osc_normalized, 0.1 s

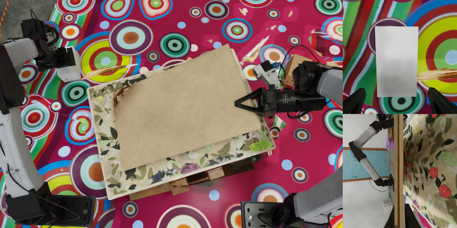R 287 -187 329, 2 95 -31, 8 -31 -95, 11. L 532 440 106, 34 8 -94, 24 -97 1, 91. Camera 50 -21 938, 32 2 -95, 3 -100 -2

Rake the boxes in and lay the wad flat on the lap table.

[0.000, 0.000, 0.000, 0.000, 0.000, 0.000, 1.00, 0.000, 0.000, 0.000, 0.000, 0.000, 0.000, -0.99]
